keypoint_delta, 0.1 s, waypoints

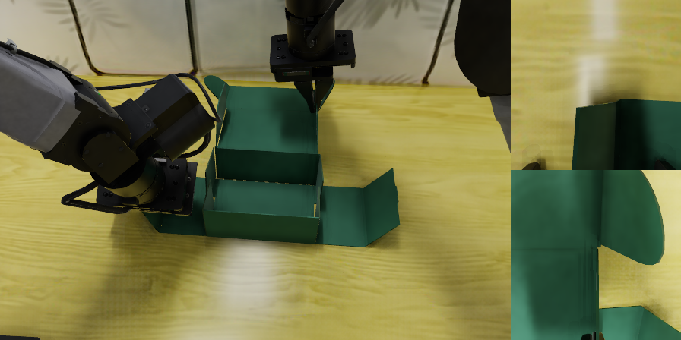R 81 411 492, 13 99 -1, 99 -13 -6, 2. L -134 497 401, -1 87 49, 100 4 -5, 71. Camera 514, 0 75 67, 100 0 0

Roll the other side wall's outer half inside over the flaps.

R501500504498499506489501507 L498503498501505494492501496
